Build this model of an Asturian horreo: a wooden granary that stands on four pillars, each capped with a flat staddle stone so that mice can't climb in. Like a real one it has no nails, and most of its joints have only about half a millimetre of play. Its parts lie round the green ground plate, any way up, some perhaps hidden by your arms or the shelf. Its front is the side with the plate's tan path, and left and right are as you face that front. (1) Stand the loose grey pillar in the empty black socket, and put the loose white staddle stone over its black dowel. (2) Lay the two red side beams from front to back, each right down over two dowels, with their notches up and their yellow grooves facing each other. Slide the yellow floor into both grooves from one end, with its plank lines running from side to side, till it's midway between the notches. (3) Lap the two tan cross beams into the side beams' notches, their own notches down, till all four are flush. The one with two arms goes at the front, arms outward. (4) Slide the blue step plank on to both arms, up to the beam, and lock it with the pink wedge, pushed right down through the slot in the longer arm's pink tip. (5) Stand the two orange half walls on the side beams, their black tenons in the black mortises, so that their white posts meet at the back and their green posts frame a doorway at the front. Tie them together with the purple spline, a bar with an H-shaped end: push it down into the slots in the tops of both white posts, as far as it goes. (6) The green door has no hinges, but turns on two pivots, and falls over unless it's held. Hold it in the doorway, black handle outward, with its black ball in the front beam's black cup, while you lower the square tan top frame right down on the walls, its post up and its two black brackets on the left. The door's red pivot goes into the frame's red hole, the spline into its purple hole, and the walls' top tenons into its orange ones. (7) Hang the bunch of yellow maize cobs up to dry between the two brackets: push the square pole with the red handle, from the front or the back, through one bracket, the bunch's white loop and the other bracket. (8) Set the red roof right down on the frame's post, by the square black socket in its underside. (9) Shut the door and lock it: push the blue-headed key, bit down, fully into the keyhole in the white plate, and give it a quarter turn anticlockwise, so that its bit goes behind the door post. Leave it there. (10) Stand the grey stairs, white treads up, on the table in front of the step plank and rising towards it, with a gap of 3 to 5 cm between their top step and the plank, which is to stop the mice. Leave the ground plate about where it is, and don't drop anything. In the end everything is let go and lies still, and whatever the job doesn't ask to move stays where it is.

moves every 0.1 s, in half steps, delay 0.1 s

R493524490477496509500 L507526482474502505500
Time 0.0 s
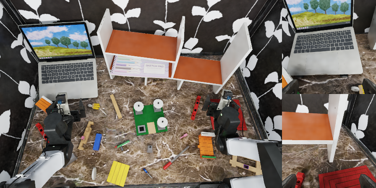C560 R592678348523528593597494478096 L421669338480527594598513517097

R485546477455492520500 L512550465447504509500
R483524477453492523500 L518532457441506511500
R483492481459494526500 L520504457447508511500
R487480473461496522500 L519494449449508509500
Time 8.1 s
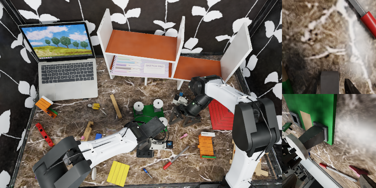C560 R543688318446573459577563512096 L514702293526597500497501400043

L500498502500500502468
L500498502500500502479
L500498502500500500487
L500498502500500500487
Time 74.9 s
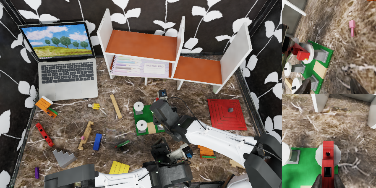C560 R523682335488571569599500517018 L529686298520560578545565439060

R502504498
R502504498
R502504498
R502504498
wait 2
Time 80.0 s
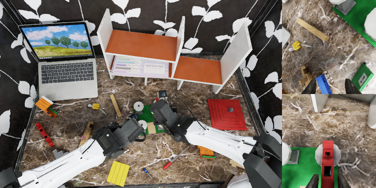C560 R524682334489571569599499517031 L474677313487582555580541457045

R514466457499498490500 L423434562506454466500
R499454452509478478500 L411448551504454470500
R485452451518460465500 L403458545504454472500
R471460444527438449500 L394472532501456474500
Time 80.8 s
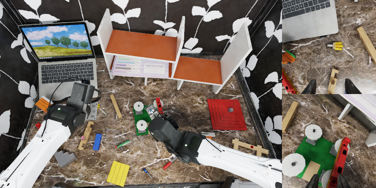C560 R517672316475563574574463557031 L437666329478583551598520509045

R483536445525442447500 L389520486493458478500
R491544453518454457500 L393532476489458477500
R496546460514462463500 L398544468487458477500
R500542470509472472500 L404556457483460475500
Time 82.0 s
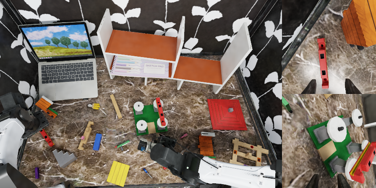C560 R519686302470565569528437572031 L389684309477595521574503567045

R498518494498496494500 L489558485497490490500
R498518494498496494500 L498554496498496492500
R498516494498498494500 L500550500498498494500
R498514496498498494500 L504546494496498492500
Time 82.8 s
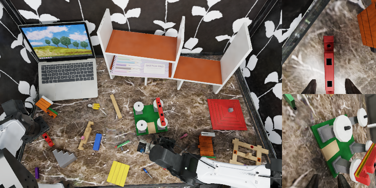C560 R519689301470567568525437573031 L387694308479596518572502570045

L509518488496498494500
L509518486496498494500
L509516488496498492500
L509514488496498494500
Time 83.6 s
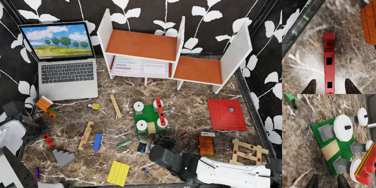C560 R519689301471567568525437573031 L388697307482597517571501570045

hold
R496498502
R496498502
hold
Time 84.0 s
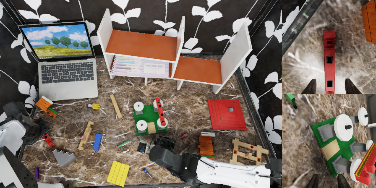C560 R519689301471567568525437573031 L388697306482597516571501570045

hold
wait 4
L496512506502500502490
L492522508502500502490
L492530508502500502493
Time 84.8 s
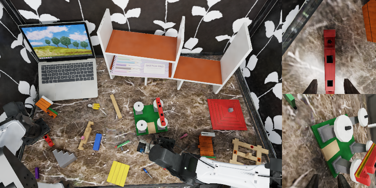C560 R519689301471567568525437573031 L388698307483597516571501570036

L492532508
L494528506
L494522506
L496520506
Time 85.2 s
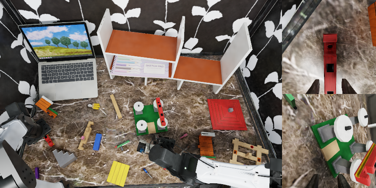C560 R519689301471567568525437573031 L387701307483597516571501571035

L496522504
L498524504
L498522502
L500516502
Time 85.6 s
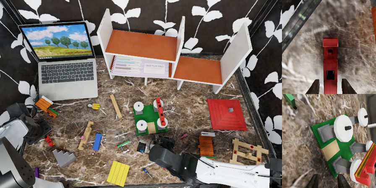C560 R519689301471567568525437573031 L386704308482597516570501571035

L500510500
L500508500
L502508498
L502508498
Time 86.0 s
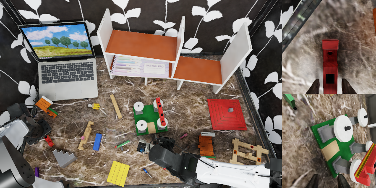C560 R518689301471567568525436573031 L386704308482597517570501571035

L502506498
hold
hold
hold
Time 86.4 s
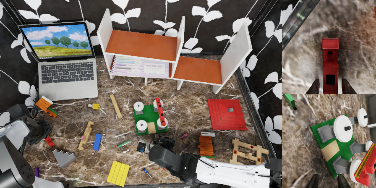C560 R518689301471567568525436573031 L386705308482597517570501571035

L502502498500502500472
L502500498500502500472
L500500498500502500483
L500500500500502500490
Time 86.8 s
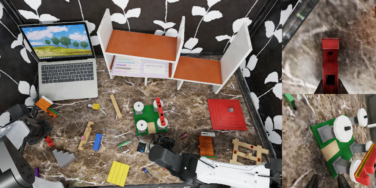C560 R518689301471567568525436573031 L386705308482597517571501571018

L500500500500502500490
L500500500500500500490
hold
hold
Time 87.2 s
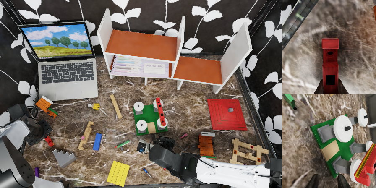C560 R518689301471567568525436573031 L386705308482597517571501570018

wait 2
L515478479490498493490
L532456460483496485490
L565422439473494475490
L594394431470490466490
L617380440470494468490
L639382447466500468490
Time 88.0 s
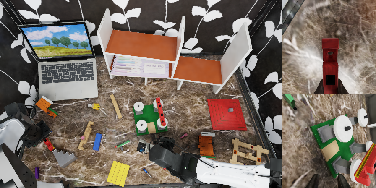C560 R518689301471567568525436573031 L395694301492600506570501572018

L650398474467514476490
L644406498471524484490
L640424538482538497490
L635438565492544504490
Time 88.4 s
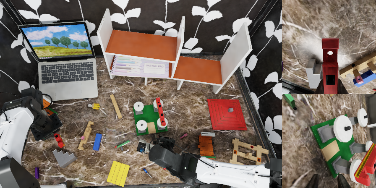C560 R518689301471567568525436573031 L418679305500600496581502558018

L638466578496546508490
L636482579501546512490
L638490572505540514490
L641490566511534515490
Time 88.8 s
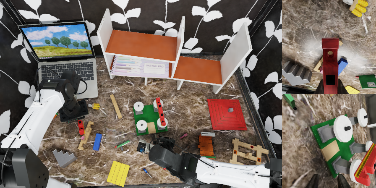C560 R518689301471567568525436573031 L443677319496600497595504530018

L645492558517526513490
L649494554521520511490
L654494546526508507490
L658494543530500504490
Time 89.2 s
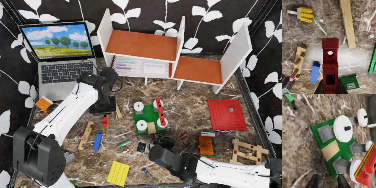C560 R518689301471567568525436573031 L468678327493600505599507513018

L658492533532490498490
L657492529536482494490
L627496525533480490490
L601502521529480490490
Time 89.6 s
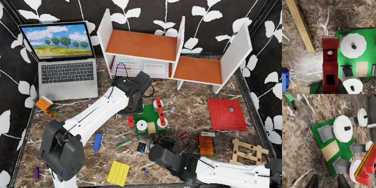C560 R518689301471567568525436573031 L494680328495598518599503513018

L551516515516486495490
L518528507508492502490
L502520504506496504490
L498514500504496506490
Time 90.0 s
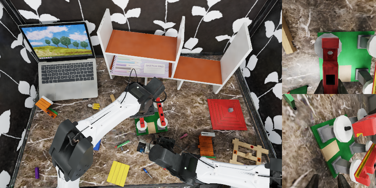C560 R518689301471567568525436573031 L500684329497597522599499516018

L498504504504496504490
L500500504504498504490
L500500504504498504490
L500500502504498504490
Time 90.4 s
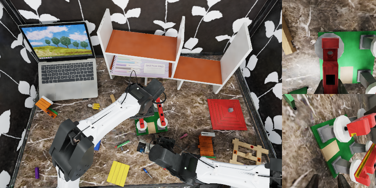C560 R518689301471567568525436573031 L500684329496597523599500517018

hold
hold
hold
hold
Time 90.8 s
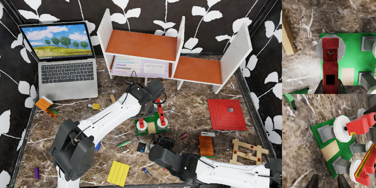C560 R518689301471567568525436573031 L499684329495597524598501518018

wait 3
L502502500502502500490
L504506500504502500490
L504506500
L500506498
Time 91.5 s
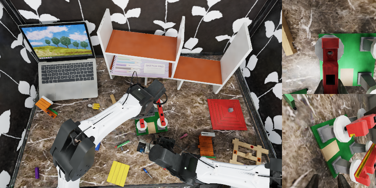C560 R518689301471567568525436573031 L500685330495597525598501517018

L496504498
L496504498
L496504498
L496504498
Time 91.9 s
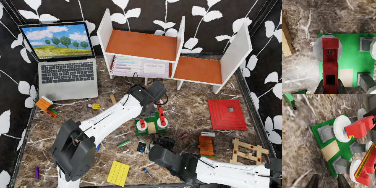C560 R518689301471567568525436573031 L501685330495596526599501517018

L496502498
hold
hold
hold
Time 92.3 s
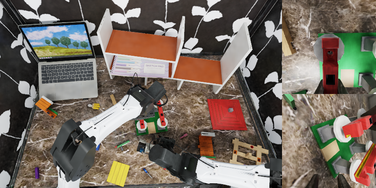C560 R518689301471567568525436573031 L500686329494597525598502518018

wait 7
L496496502
L494496506500496500490
L494496506
L496496504
L498496504
L498496504
L498496504
L498496504
L498496504
L498496504
L500496504
L500496504
L502496504
L502496502
hold
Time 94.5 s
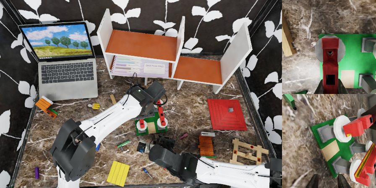C560 R518689301471567568525436573031 L500685330494596526598501518018

hold
hold
hold
hold
L498500496
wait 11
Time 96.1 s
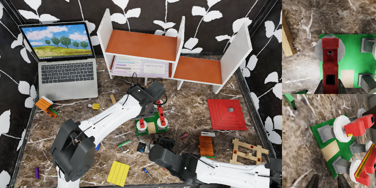C560 R518689301471567568525436573031 L500685330494596526598501518018

hold
L502504500498502502490
L502504500
L502506502
L504508504
L504510504
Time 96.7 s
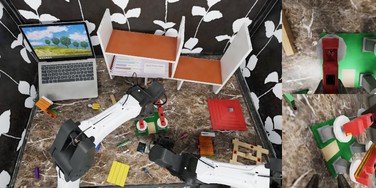C560 R518689301471567568525436573031 L499685329494597525598502518018

L504510504
L504514504
L504516504
L504518502
L504516502
L504514504
L504514504
L504514504
L504512504
L504512504
L504512504
L504512504
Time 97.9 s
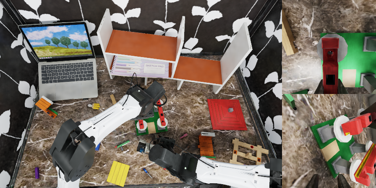C560 R518689301471567568525436573031 L499686329493597525598502518018

L504512504
L504512502
L504512502
L504512502
L502504502
L502496502
L502492502
L502486502
L502486500
L502486500
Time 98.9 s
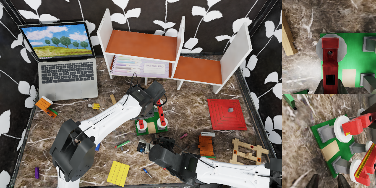C560 R518689301471567568525436573031 L499685329494597525598502517018

L500488500
L500488500
L500488498
L500488498
L500488498
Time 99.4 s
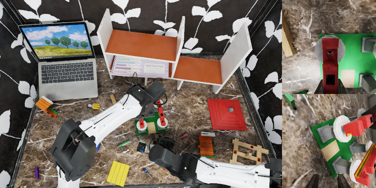C560 R518689301471567568525436573031 L500685330494597525598502517018

L498490498
L498494496
L498498496
hold
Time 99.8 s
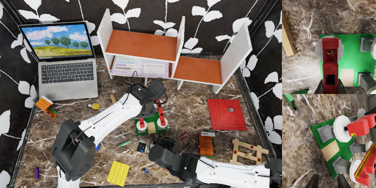C560 R518689301471567568525436573031 L500684330494597525598502517018

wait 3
L502504500
L502510500
L502510500
L500510500
L498510498
L498510498
L500510498
L498510498
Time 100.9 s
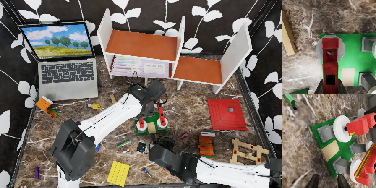C560 R518689301471567568525436573031 L500684330493597525598502517018

L498508498
L498506498
hold
hold
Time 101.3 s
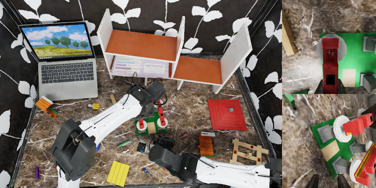C560 R518689301471567568525436573031 L499685329493597524598503517018

hold
hold
L502498500
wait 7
L504498502
L504498504
L502498502
hold
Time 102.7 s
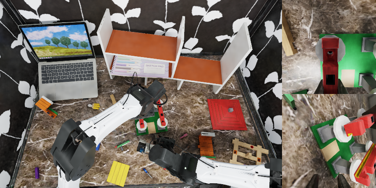C560 R518689301471567568525436573031 L500685330494597525598502518018

hold
hold
L500502500
L500504500
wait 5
L498504498
L498504498
L498504496
L498504496
L498504496
L498504496
L498504498
hold
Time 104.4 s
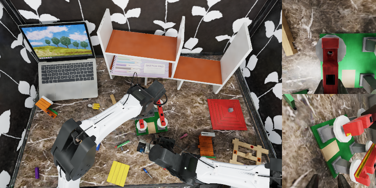C560 R518689301471567568525436573031 L499686329493597524598503518018

hold
hold
hold
L502500500
hold
hold
hold
hold
L502502500
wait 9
L500504498
L500504500
hold
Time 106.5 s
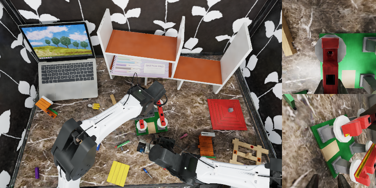C560 R518689301471567568525436573031 L500686329493597524598502518018

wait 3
L498504500
L496508500
L496506500
L498502500
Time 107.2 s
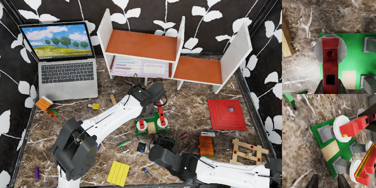C560 R518689301471567568525436573031 L500687329493597525598502518018

L498500502
hold
L496506500
L496512500
L496510500
L494508500
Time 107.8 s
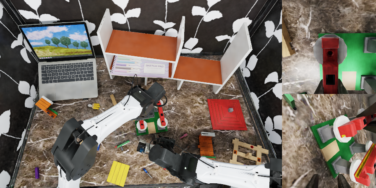C560 R518689301471567568525436573031 L500688329494597525598502518018

L494508500
L494508500
L496508500
L496508500
L496508500
L496508500
L496508498
L496508498
L496508498
